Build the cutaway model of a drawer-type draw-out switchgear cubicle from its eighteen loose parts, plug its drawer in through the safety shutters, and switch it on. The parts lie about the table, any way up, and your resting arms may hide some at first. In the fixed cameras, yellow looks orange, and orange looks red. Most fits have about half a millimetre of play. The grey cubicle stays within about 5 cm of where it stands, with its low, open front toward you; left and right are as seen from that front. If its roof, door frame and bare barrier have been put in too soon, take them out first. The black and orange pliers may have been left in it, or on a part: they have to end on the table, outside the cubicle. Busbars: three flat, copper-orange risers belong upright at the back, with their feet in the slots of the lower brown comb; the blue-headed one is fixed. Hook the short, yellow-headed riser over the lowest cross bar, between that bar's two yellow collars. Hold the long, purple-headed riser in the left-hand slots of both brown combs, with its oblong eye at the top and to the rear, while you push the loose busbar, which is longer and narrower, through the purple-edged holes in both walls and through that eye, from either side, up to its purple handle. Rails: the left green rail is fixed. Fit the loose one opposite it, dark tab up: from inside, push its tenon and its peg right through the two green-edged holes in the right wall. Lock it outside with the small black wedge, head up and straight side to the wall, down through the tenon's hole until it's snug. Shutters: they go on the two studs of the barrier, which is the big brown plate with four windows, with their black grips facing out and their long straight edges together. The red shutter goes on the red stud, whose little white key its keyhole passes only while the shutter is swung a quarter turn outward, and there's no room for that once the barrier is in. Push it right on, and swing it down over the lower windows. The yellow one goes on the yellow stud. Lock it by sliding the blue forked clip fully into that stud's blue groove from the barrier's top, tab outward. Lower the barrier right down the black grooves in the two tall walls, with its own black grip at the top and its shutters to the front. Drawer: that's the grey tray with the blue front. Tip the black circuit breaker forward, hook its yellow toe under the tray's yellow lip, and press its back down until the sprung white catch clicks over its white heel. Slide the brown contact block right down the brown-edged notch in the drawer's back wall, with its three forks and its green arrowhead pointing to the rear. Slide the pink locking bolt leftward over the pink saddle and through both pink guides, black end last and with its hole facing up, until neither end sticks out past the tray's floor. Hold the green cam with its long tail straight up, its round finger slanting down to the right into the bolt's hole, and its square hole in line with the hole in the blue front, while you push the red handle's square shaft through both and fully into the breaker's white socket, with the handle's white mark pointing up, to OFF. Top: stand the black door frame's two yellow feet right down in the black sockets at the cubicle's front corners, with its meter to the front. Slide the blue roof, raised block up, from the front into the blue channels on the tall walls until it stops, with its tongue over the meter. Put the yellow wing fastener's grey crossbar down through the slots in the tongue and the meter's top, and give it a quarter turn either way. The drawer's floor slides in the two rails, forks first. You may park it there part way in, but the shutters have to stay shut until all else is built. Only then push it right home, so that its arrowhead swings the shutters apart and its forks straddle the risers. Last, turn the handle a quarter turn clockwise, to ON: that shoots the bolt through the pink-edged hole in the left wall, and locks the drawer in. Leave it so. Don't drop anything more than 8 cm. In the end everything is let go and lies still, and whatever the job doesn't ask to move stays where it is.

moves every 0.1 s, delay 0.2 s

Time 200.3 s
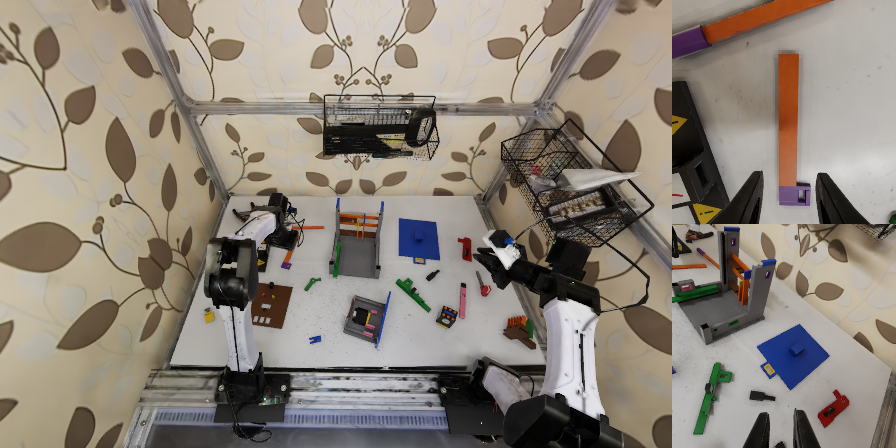C552 R592658348455549575575475561015 L452709390504597525596503474038

R478509487495488511500
R478509487495488512500
R481508490496490511500
R481507490496490511500
